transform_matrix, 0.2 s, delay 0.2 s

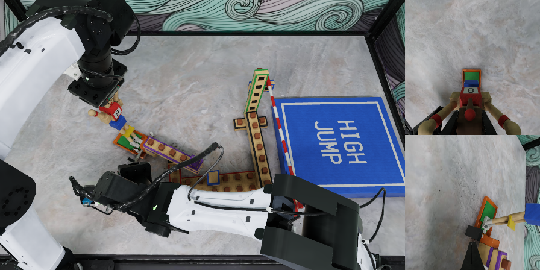R 228 188 65, 62 44 -65, 71 2 70, 0. L 351 226 203, 12 22 -97, 89 -46 1, 26. Camera -3 7 717, 45 0 -89, 0 -100 0
right matrix: -0.322 0.712 0.624 0.228 0.900 0.025 0.436 0.188 0.295 0.702 -0.648 0.065; gripper: 0.000
left matrix: 0.440 0.890 0.122 0.351 0.861 -0.456 0.225 0.226 0.255 0.006 -0.967 0.203; gripper: 0.026

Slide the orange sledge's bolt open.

right matrix: -0.362 0.674 0.645 0.232 0.889 0.040 0.457 0.202 0.282 0.738 -0.613 0.049
left matrix: 0.440 0.890 0.121 0.350 0.861 -0.456 0.226 0.227 0.256 0.005 -0.967 0.204; gripper: 0.013
